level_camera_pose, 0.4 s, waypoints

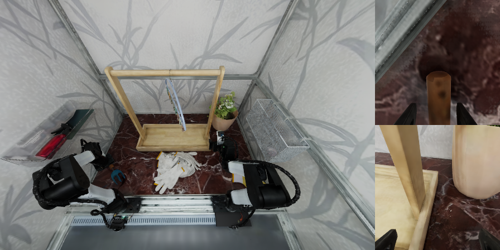R 211 689 428, -14 38 91, 99 -3 17, 92. L -545 774 277, -18 97 17, 72 1 69, 43. Camera 798, 0 77 63, 100 0 0
R553672357486538591599497517092 L364694319482597517572501569043

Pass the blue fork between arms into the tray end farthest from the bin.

L364695319482597518572501569042
